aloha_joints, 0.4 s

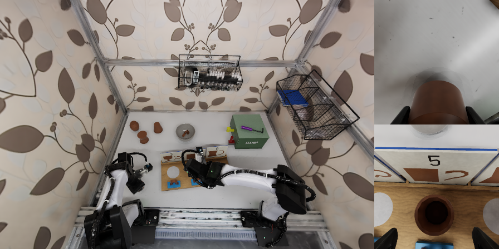R joints 66 94 62 -32 31 50, 228 7 115, 62 15 -77, 17 -98 -5, 82. L joints 16 59 32 -59 5 62, 147 330 54, 9 -6 -99, -72 -69 -2, 57. Camera -124 55 898, 63 1 -77, 1 -100 -1
[0.273, 1.037, 0.566, -1.026, 0.087, 1.075, 0.61, 1.155, 1.647, 1.085, -0.552, 0.544, 0.876, 0.88]

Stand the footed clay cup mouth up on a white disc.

[0.231, 0.992, 0.742, -1.254, 0.173, 1.015, 0.55, 1.040, 1.495, 0.963, -0.424, 0.371, 0.798, 0.88]
